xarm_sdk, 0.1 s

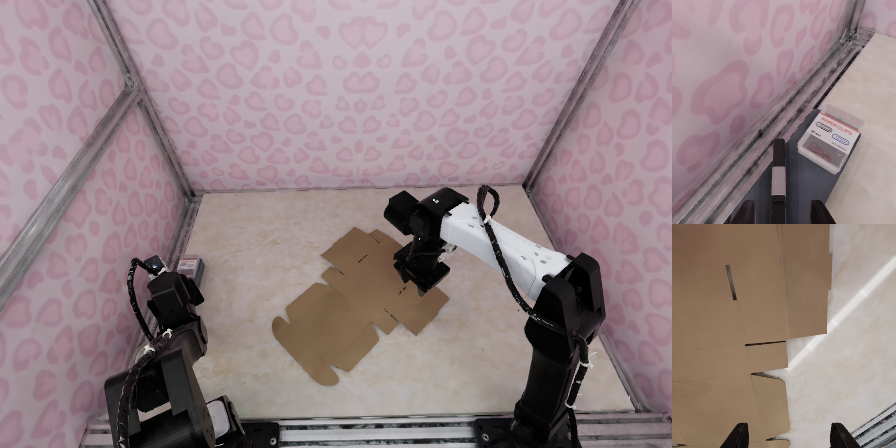R 281 -99 157, -4 1 -100, -77 -64 2, 44. L 313 477 119, 73 52 -45, 58 -82 0, 31. Camera -131 72 866, 64 1 -76, -1 -100 -2
right.set_servo_cartesian([280.6, -98.8, 157.2, 178.9, 2.0, -50.4])
right.set_gripper_position(400)
left.set_servo_cartesian([312.9, 476.9, 119.3, -179.8, -63.4, 35.2])
left.set_gripper_position(280)

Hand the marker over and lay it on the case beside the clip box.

right.set_servo_cartesian([280.5, -98.6, 157.1, 178.9, 2.0, -50.4])
right.set_gripper_position(405)
left.set_servo_cartesian([300.5, 471.0, 140.6, -179.4, -62.6, 35.4])
left.set_gripper_position(286)
